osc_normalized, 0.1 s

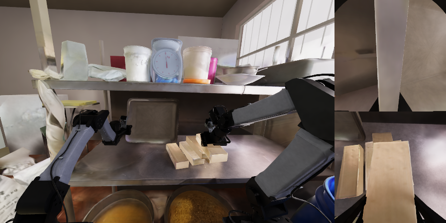R 327 -272 131, 67 1 -74, 3 -100 2, 76. L 653 250 124, 94 -33 7, -33 -94 0, 5. Camera -249 -4 424, 98 -5 -19, -5 -100 2

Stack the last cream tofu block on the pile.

[-0.002, 0.052, 0.004, -0.001, -0.005, 0.022, -0.60, 0.000, 0.000, 0.000, 0.000, 0.000, 0.000, 1.00]
